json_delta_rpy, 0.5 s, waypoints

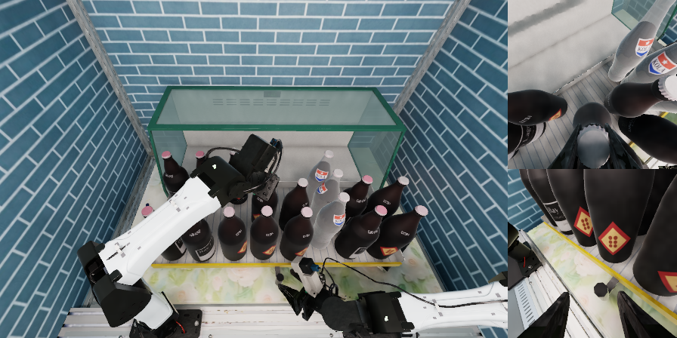R 88 -45 138, 55 69 -46, 70 -69 -20, 55. L 315 13 305, 56 -39 -73, -58 -82 -1, 27. Camera -61 61 798, 65 -2 -76, -1 -100 1

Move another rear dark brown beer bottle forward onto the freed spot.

{"right": {"rotation": {"roll": 0.1, "pitch": -0.1, "yaw": 0.1}}, "left": {"position": {"x": -5.8, "y": 6.9, "z": -40.5}, "rotation": {"roll": 4.3, "pitch": 5.6, "yaw": -0.1}, "grip": 0.00}}
